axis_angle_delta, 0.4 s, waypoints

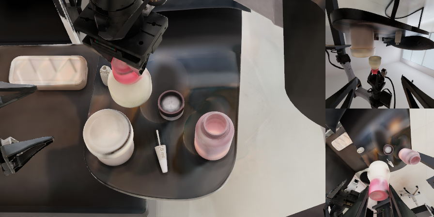R 310 -20 807, -4 3 -100, -73 -68 1, 38. L 318 134 724, 9 -98 -18, 100 9 -3, 91. Camera -5 9 1328, 40 -9 -91, -32 -95 -5

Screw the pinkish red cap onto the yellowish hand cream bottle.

right position: 2.9 -12.6 -2.3; rotation: -0.05 -0.02 1.00 29.7; gripper: 3.3
left position: 0.4 0.3 0.5; rotation: -0.20 -0.64 0.75 1.4; gripper: 9.2
